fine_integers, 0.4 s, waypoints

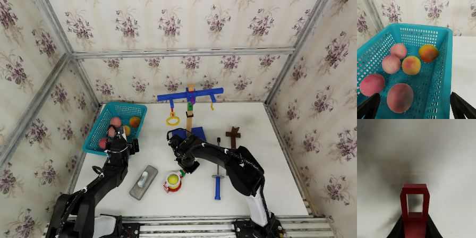R 272 -10 31, 0 3 -100, -72 -70 -2, 24. L 384 302 143, 90 18 -40, 16 -98 -6, 94. Camera -113 27 923, 63 0 -78, -2 -100 -1
27151,-1019,3072,-28708,12108,110,2390,38386,30181,14343,-25069,-1544,-16356,9440

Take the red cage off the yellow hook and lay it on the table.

27218,-1151,2067,-29013,12064,400,1326,38390,30185,14357,-25065,-1547,-16361,9440
